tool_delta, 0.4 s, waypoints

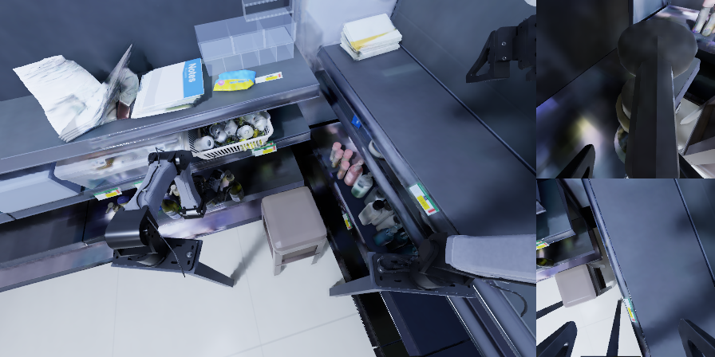R 381 247 332, 5 88 48, 100 -2 -6, 92. L -246 899 491, 49 47 73, 82 2 -57, 58. Camera 1078, -4 87 50, 100 5 0

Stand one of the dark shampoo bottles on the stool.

R500500500 L450487386501508496501
